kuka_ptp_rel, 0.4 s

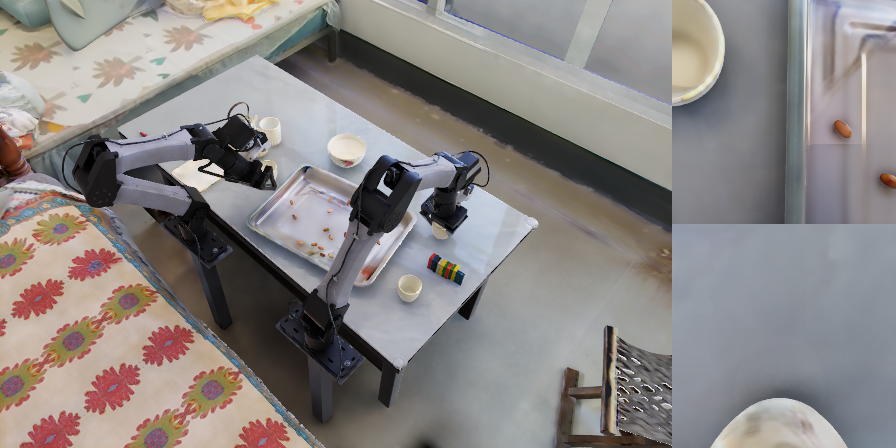R joints -3 124 97 -53 1 -3, 453 -252 40, 16 -1 -99, -1 -100 1, 57. L joints -12 44 29 -43 4 -26, 205 183 92, 49 -16 -86, 17 -95 27, 87. Camera -387 -638 1106, 47 43 -77, 68 -74 0

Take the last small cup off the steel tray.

R: PTP_REL {A1 -0.07, A2 0.45, A3 -1.08, A4 1.51, A5 -0.02, A6 -0.07}
R: GRIP(16.1)
L: GRIP(87.2)
